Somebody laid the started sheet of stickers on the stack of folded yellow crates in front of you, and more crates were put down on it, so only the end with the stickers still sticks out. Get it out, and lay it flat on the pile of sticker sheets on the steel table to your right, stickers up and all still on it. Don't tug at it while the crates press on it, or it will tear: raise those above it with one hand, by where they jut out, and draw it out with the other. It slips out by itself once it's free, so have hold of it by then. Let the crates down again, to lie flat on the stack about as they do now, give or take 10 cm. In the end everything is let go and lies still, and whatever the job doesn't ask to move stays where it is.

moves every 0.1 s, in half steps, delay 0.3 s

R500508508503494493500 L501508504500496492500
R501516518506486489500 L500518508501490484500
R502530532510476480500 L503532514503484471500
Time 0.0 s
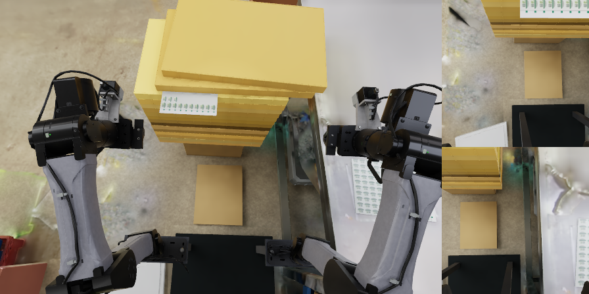C568 R578643312502588548600499497092 L440646317502590544600499496092

R502528542519468470500 L506538519507480460500
R501524551526464465500 L510536522509476453500
R505514556529462462500 L513528526513476451500
R510512561531460460500 L515520528517476450500
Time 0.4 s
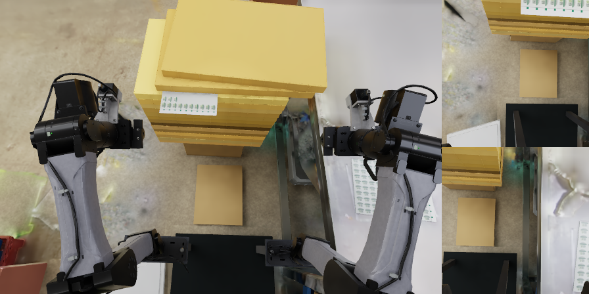C568 R578650314502588547600495505092 L439652318507591542600491503092

R510510565533460459500 L518518529519476450500
R508512566533460459500 L518518529519476450495
R506508566533460459500 L518516529519476450495
R504504566535458459500 L516514532519474450500
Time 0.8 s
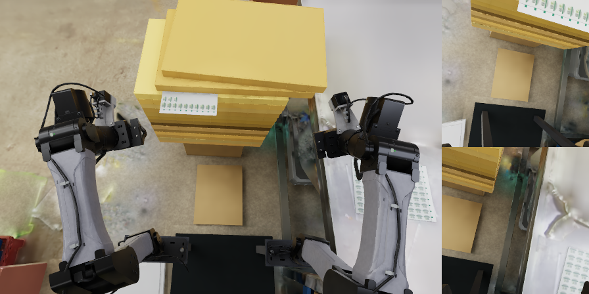C568 R578658321505584555595479523092 L438661321520587544594470517092

R504504566535458459500 L516512532519474450500
R504502566535458459500 L514512532519474450500
R502500567535458461500 L512510532519476450500
R499500567535458461500 L512508532519476450500
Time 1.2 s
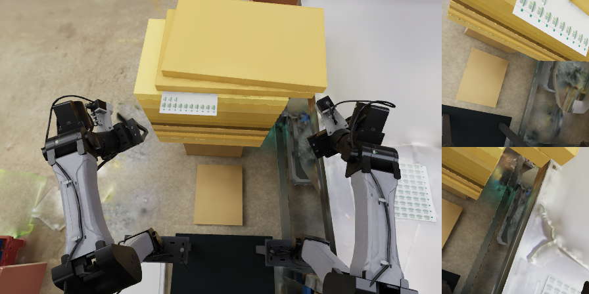C568 R579666328507578562584462539092 L439669323532580550581450529087

R497506570534456463500 L510508533519476450500
R495512570532454463500 L510508533519476450495
R495516572532454465500 L508508533519476450495
R492502554526464475500 L508494529519484462500
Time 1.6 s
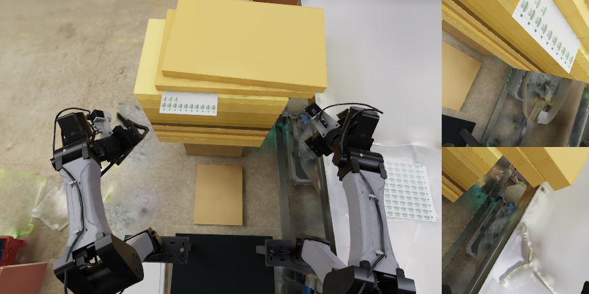C568 R580671335508569572567443548092 L440677326541571558563432538087

R495496550526468477500 L506490529518484466500
R499492547526470479500 L505490528518486468500
R500502545523472479500 L504498524514486467500
R500504533518478486500 L503494518511492473500
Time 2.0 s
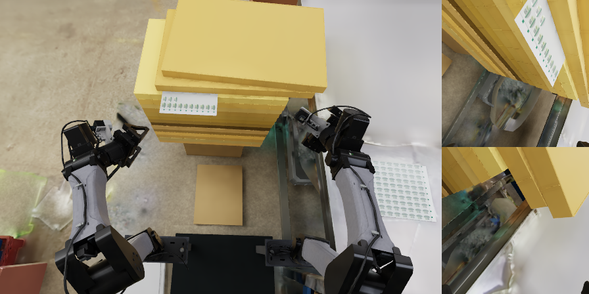C568 R579676342503563578549431554092 L440682329545560566544421542083

R497498529516480487500 L501488518512494477500
R497494527516482489500 L503492516510494480500
R499500527514482489500 L504500511508494478500
R498506523513484491500 L506504509506496478500
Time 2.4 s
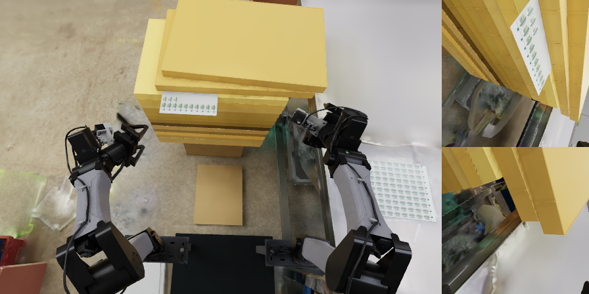C568 R579678346500558581537425554092 L440683332546553571532415542083

R498506521513484491500 L504500511508496480500
R498504521513484491500 L504500509509496482500
R497500519513486493500 L503498507507496484500
R499498515509490496500 L503492507508500488500
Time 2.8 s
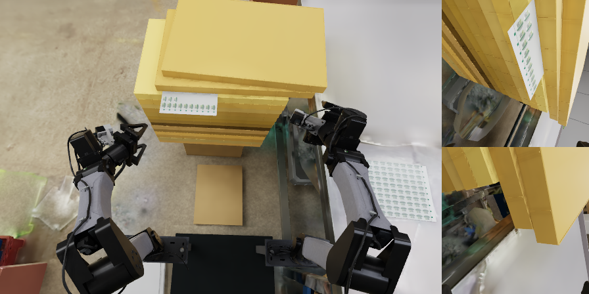C568 R579680349498556583530421554092 L440685333547548574523413543083

R500494510508492499500 L503490506506502491500
R500494508508494500500 L505490503505504493500
R499494506506496501500 L504492501505504493500
R499496506506496501500 L504494499503504493500
